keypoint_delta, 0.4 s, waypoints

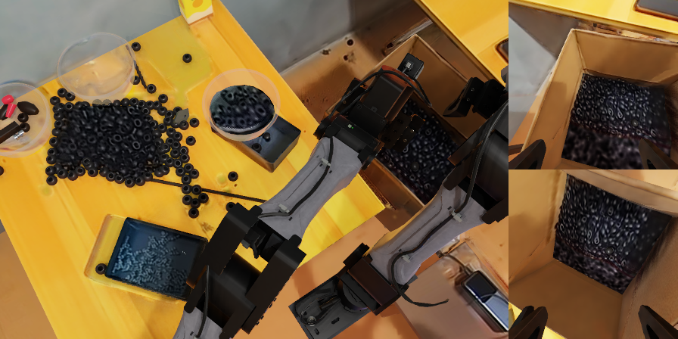R 384 741 371, -26 94 21, 82 33 -46, 90. L 240 745 409, 46 65 60, 79 1 -61, 90. Camera 810, 0 93 36, 100 0 0

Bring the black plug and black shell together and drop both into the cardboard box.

R495441496496498502504502500 L487432484506498498499498504
